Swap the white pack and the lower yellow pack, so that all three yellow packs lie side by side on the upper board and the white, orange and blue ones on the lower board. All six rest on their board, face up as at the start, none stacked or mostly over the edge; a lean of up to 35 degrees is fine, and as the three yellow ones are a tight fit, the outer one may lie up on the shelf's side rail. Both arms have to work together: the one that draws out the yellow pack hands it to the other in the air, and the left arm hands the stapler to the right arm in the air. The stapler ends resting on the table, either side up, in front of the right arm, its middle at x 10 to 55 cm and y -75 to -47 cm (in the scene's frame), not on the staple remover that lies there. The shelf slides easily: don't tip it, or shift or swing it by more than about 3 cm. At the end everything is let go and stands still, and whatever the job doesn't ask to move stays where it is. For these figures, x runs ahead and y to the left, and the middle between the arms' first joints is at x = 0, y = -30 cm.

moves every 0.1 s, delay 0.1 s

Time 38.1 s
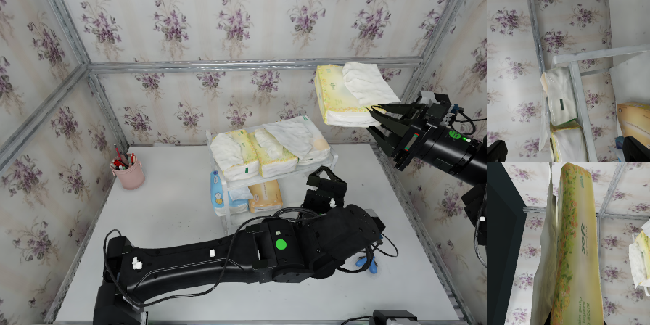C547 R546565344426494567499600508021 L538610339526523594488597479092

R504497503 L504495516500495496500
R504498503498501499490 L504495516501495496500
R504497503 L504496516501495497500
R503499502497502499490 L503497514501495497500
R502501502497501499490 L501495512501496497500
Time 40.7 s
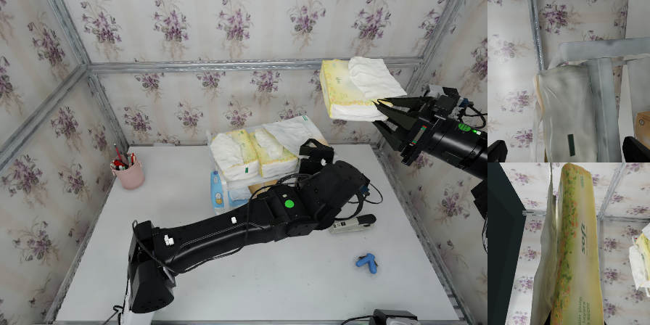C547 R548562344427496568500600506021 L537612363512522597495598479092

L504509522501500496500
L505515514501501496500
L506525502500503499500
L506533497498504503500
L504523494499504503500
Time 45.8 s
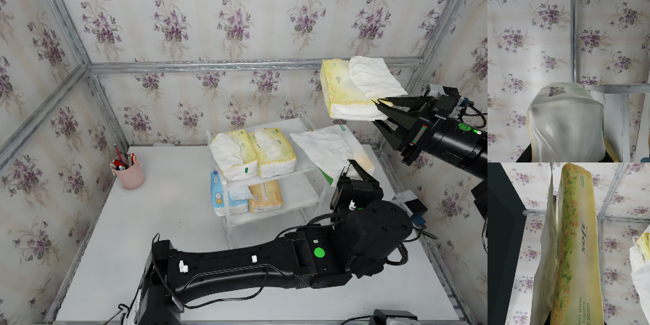C547 R548562344427495568500600507021 L551598339518501598501600499037

L498527474500496496490
L495532480499496493490
L492536485499496492490
L486530492499495490490
L481527498499495490490
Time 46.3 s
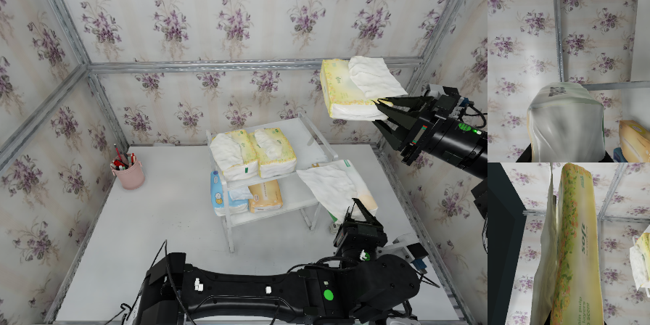C547 R548562344427495568500600507021 L554616328519503598497600498037

L479524501500496490490
L476518509500498490490
L475513518500499490490
L478507522499500490490
L482502533499501491490
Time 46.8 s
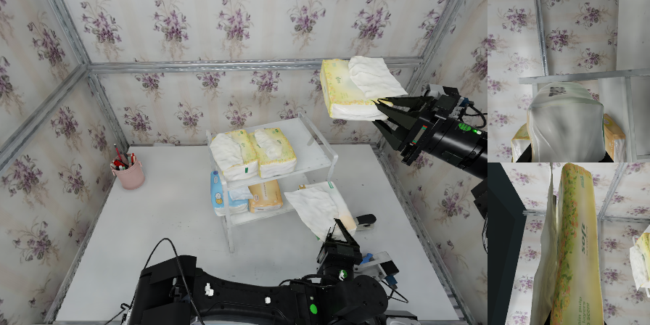C547 R548562344427495568500600507021 L548634329518504598495600497037

L486500538500502493490
L489501540500503494490
L492502541501503496490
L496503540501503496490
L499501531501503497490
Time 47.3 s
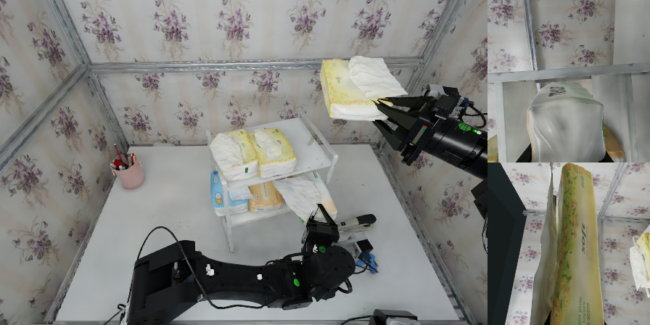C547 R548562344427495568500600507021 L544640345518506598496600495037

R498514505499495495490 L498505525501501497490
R497529510499491490490 L497511523500499499490
R496534512498489488490 L497513519
R494545515497486486490 L497518516500498500490
R493549514497484484490 L498519511501498498490
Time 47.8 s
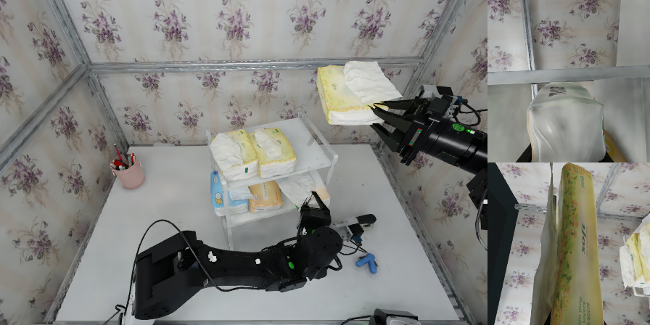C547 R548567347423501564507600507021 L542641354518505598498600495037

R493545509499485486490 L499518507
R493546508499484487490 L499522505
R494546507500483487490 L499522505
R494539503501484489490 L498519505
R495539509499486491490 L498524505500499500490
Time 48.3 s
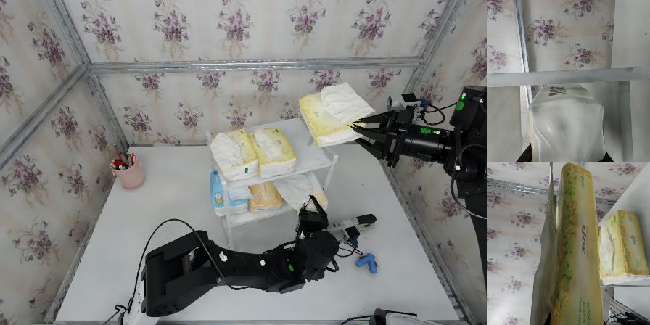C547 R547584355416517551522597505021 L543648355517505598498600495037

R495537511498487493490 L498528505500499502490
R495527508499489495490 L498526505
R495516502500491497490 L498519505500499501534
R495506494501493499490 L497509504500499500534
R495498490502494500490 L496506504500499500530
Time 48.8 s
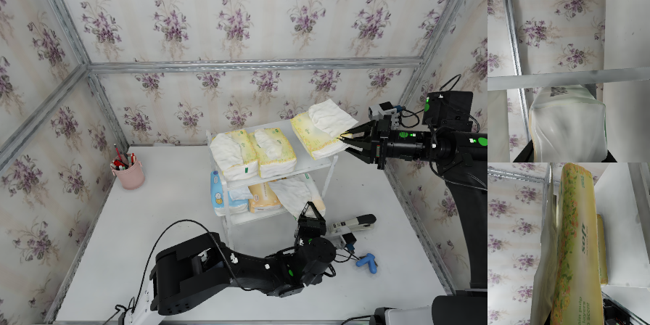C547 R547597362413526542530595503021 L543655355517505598497600495054

R495496490501495501490 L496506504
R495497491500495501490 L496507504
R495498492499496502490 L496507504
R496498494499497502490 L497506504
R497500497 L500504491499498502500
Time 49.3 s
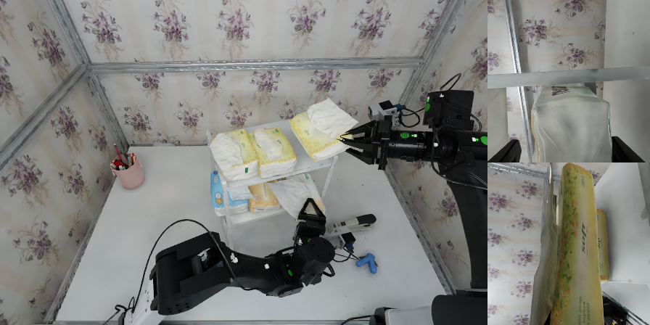C547 R546596360412526540531595506021 L543656356517505598497600495070

R498501498 L504502477499496502500
R499501498 L510496469499498502500
R499502499 L513491468499500501500
R499502499 L512487475
L505483488
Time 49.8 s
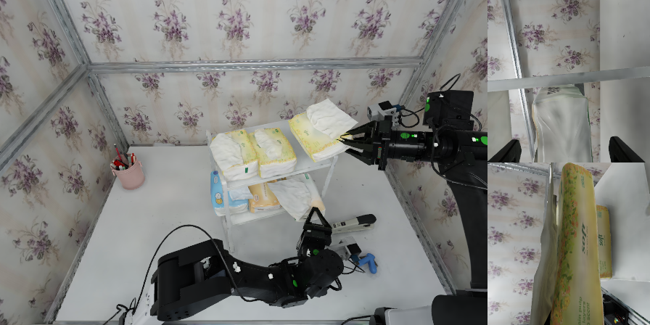C547 R546596359411525539529595506021 L546657348518506598494600495070

L500479496
L498477499501498498500
L498475499501498497500
L498472499501498496500
L498469499501498496500
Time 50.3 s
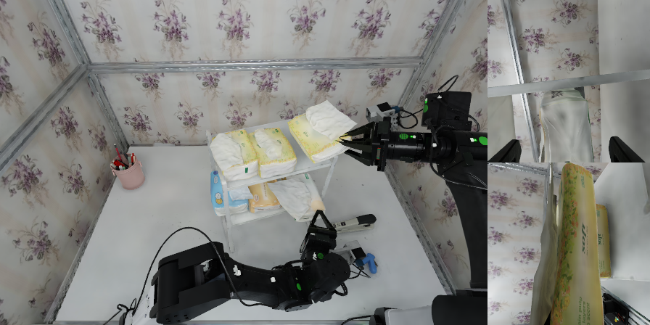C547 R545597359411525539529596505021 L547656346518507598492599494070

L497466499501498495500
L496465499501498495500
L496467499501498494500
L496469499502498494500
L496472499501498494500
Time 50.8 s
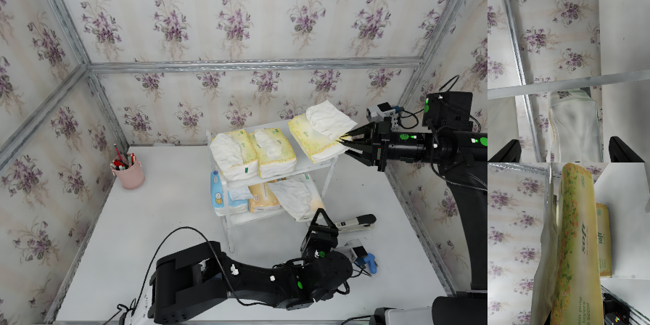C547 R545596359411525539529596505021 L547654346518508598491599494070

L496473499501498494500
L496473499501498494500
L496473499501498494500
L497475499501498494500
L498484499501499496500
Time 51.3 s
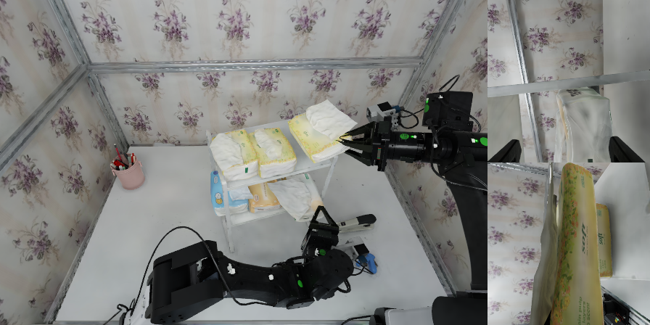C547 R545596359411525539529596505021 L547650346518507598494600494070

L499495499
L500504499
L501506500
L501506499
R501505505504502500490 L500505508500502502500
R502509509508505500490 L500504517500503501500
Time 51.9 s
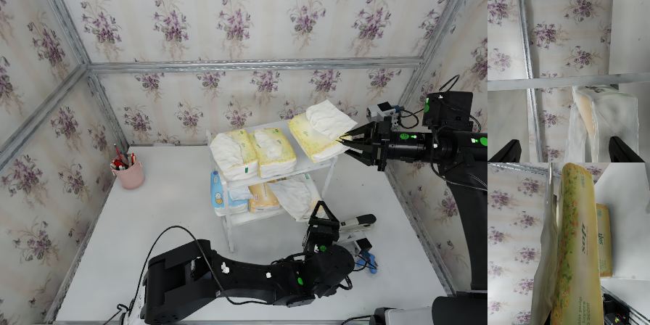C547 R545596359411525539529596506021 L546646346517505598498600495070

R501516506507504500490 L497504526500503501500
R500516503507503499490 L495505531500503501500
R500515502505501499490 L493506531500503502500
R500518501503501500490 L493506529500503502500
R500521501500501500490 L494506522500502502500
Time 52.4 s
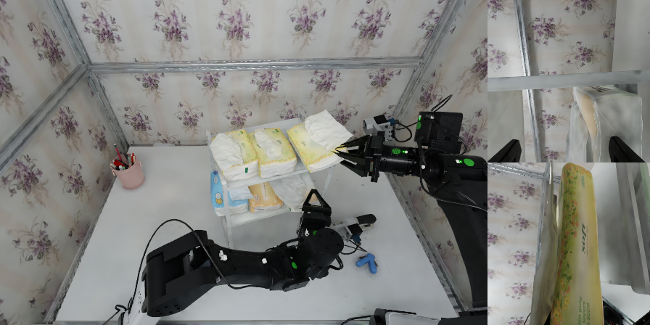C547 R545606359412524542529595507021 L543646357516505599498600495070

R500523499498501500490 L495505516
R500512500500501500536 L497506493500501501508
R500504500501500500536 L498507474499500501508
R501501501500501500528 L502508461498503501520
L505505453497506499516
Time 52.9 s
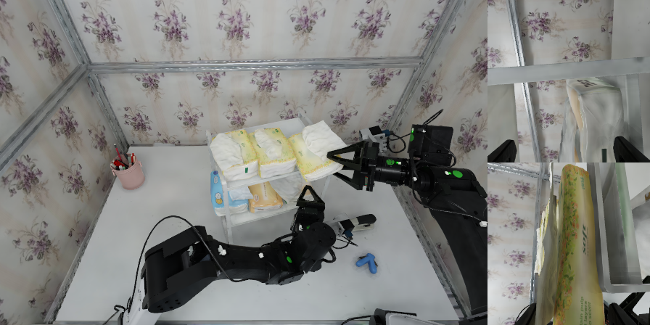C547 R545612359412524542529596506055 L541649358515507599495600494081

L504505456497507499509
R505501490499504500500 L500504473498504499500
R510500478499508501500 L498504488
R510498473500510501490 L496504498
R509495476502510500490 L495503501
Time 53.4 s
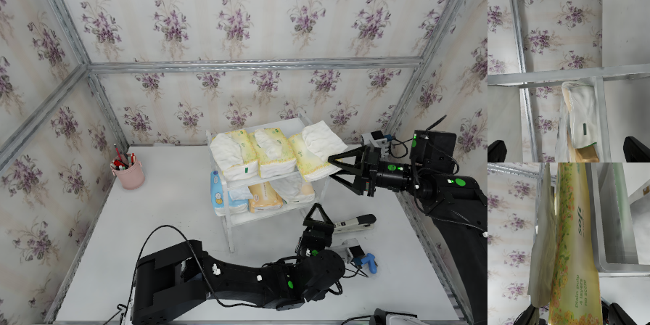C547 R546612354413523544529596505053 L543649344523509597496600492093

R504498489501507500473 L496503501
R500503500500506500478 L496503500
R497505508499505500474 L497502501
R495503510500505500485 L498500501
R494499515502504500492 L499498501
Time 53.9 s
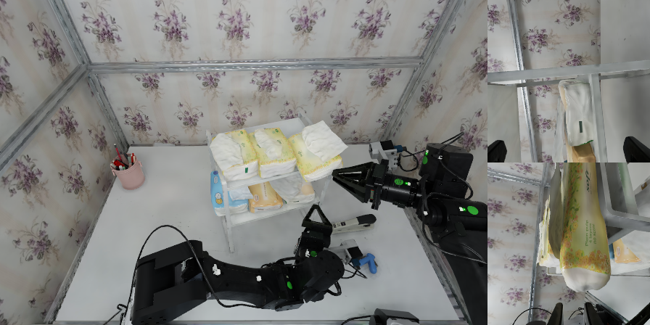C547 R545612349416522550529596506014 L543650344522509597495600492093

R494497521503504500500 L499498501
R494498525502504500500
R494500528501504500500
R494500528501504500500
R494500528501504500500
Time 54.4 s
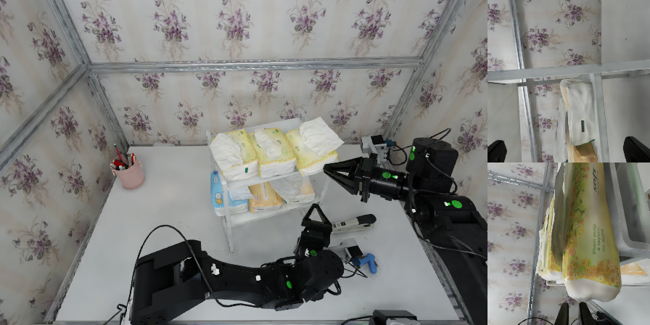C547 R542612355417521552529596507009 L542650344522509597496600492093

R493499523501503500500
R493500521500501499500
R498499509499500499500
R503497499499499499500
R513493484500502500530
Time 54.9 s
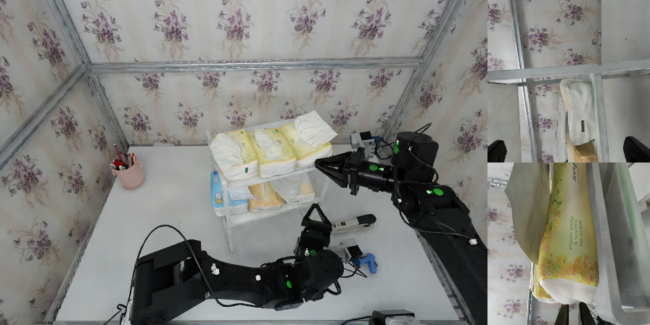C547 R539615360417523551529596504009 L542650344522509597496600492093

R519491476500503500530
R521489472501504500517
R517493475500503500540
R512499482499503500540
R510501487499503500526
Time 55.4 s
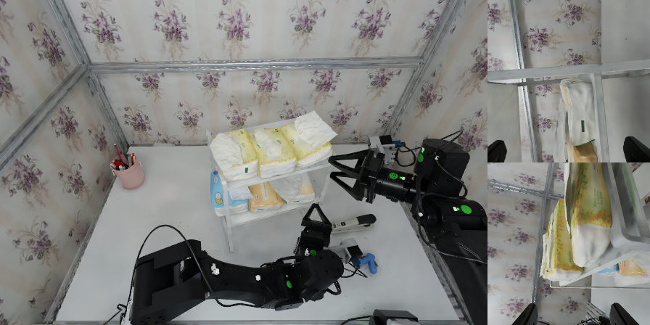C547 R545609352420520556528596506067 L542650344522509597496600492093

R509502490499503500507
R508500492499503500500
R508500494499502499500
R507501494499502499500
R507500494500502499500
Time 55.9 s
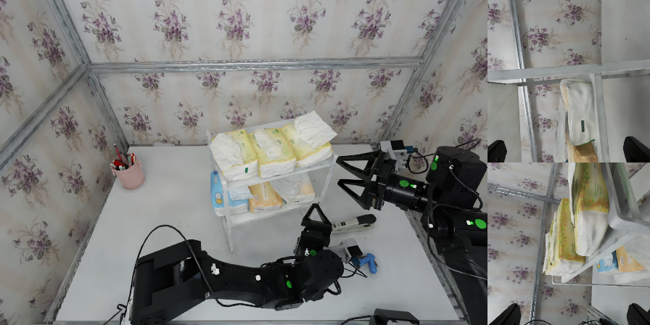C547 R548608348422519559528596506083 L542650344522509597496600492093

R506497493501502500500
R505498495
R503500498
R502503500
R502503501
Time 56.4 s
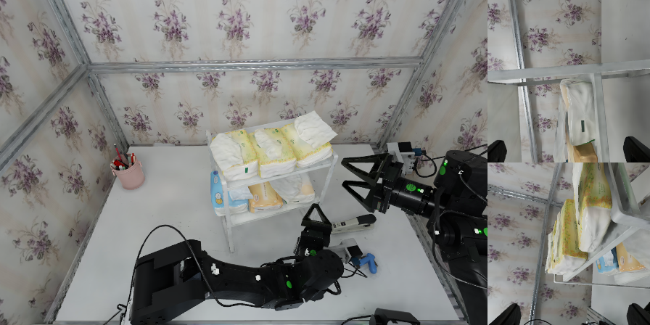C547 R549606346423518561529595508083 L542650344522509597496600492093

R502503500
R502504501
R502503500
R501502500
hold
hold
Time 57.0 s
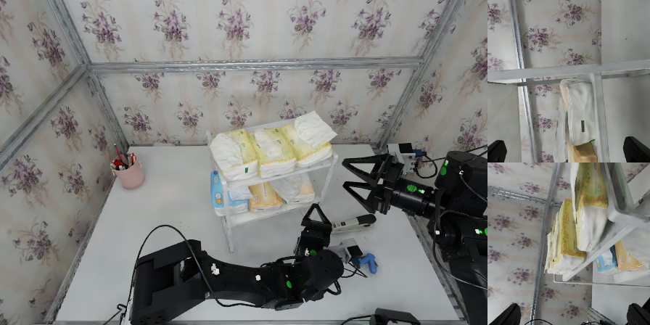C547 R549607345423518561528596507083 L542650344522509597496600492093

hold
hold
hold
hold
hold
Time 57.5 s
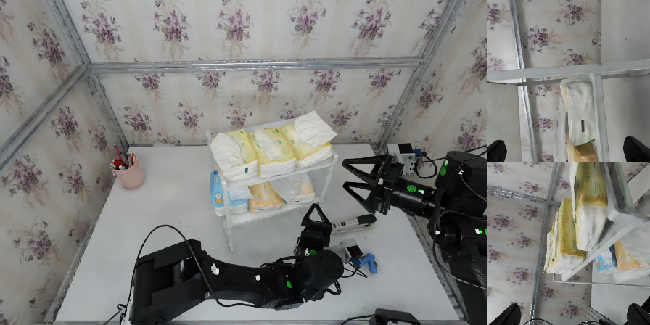C547 R549607345423518561529596507083 L542650344522509597496600492093

hold
hold
hold
hold
hold
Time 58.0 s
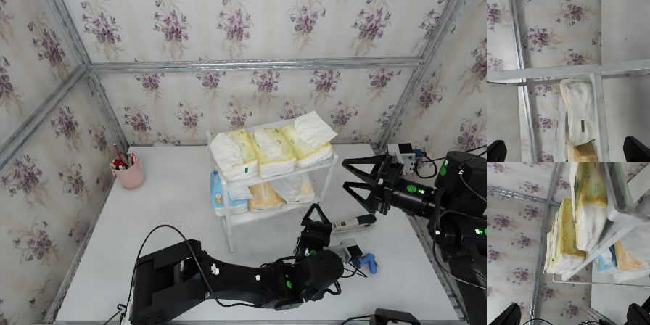C547 R549607345423518561529596507083 L542650344522509597496600492093

hold
hold
hold
hold
hold
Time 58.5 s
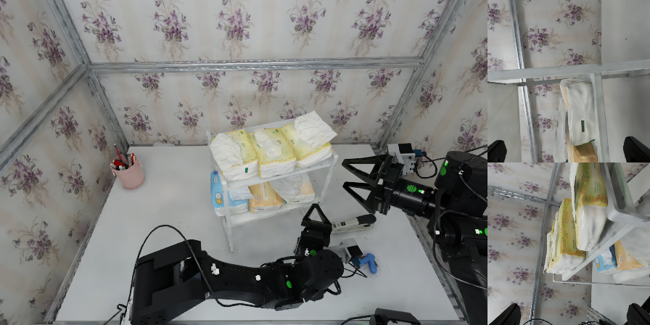C547 R549607345423518561529596507083 L542650344522509597496600492093

done
